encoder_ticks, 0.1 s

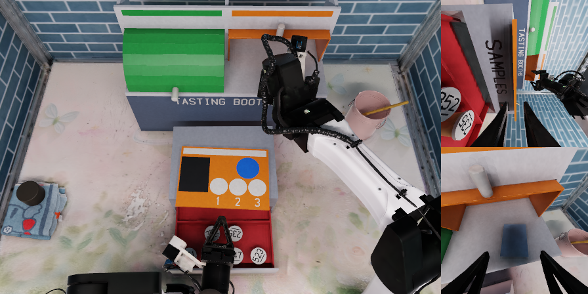R joints 27 105 90 -22 32 22, 497 -149 239, 84 -16 -52, -19 -98 0, 80. L joints -85 115 30 85 -80 -89, 190 1 127, 100 -9 0, 0 0 100, 25. Camera 2 -4 867, 45 1 -89, 1 -100 -1
2354,3243,3071,1797,2409,2294,80,1077,3352,2392,3016,1138,1036,25

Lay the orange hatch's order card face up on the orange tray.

2360,3251,3083,1790,2431,2303,80,1077,3352,2393,3016,1138,1036,26
